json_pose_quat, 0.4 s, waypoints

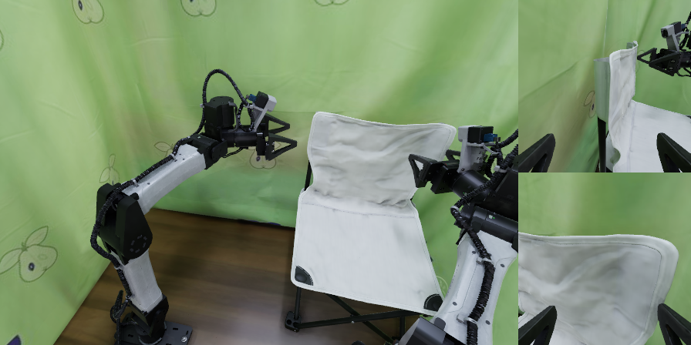R 329 -332 457, 92 38 0, 38 -92 -1, 94. L 372 5 454, 29 -96 -1, -96 -29 1, 94. Camera -262 -47 799, 79 16 -60, 20 -98 0
{"right": {"position": [0.329, -0.332, 0.457], "rotation": [0.140, -0.694, -0.136, -0.693], "gripper": 0.094}, "left": {"position": [0.372, 0.005, 0.454], "rotation": [0.421, 0.572, -0.421, 0.564], "gripper": 0.094}}

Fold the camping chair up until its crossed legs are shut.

{"right": {"position": [0.339, -0.350, 0.457], "rotation": [0.190, -0.688, -0.181, -0.677]}, "left": {"position": [0.388, -0.036, 0.455], "rotation": [0.444, 0.555, -0.443, 0.546], "gripper": 0.076}}
